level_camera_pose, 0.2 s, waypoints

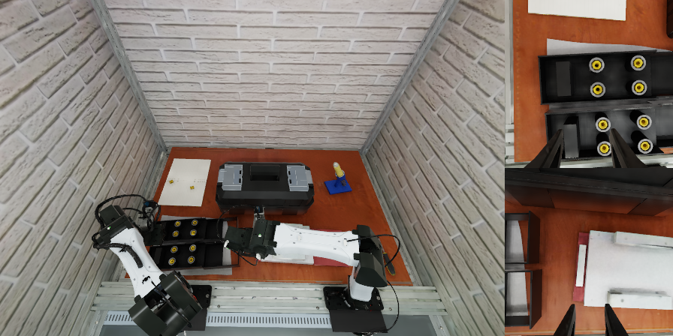R 37 740 281, 7 87 48, 99 -10 4, 25. L -338 749 297, 8 91 41, 100 -9 1, 44. Camera 895, 1 78 63, 100 -1 0
R509685320507587548599490504025 L415687324508591541600491501044

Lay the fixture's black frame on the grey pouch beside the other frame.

R512686321507587548599489505025 L416685326507591540599490504044
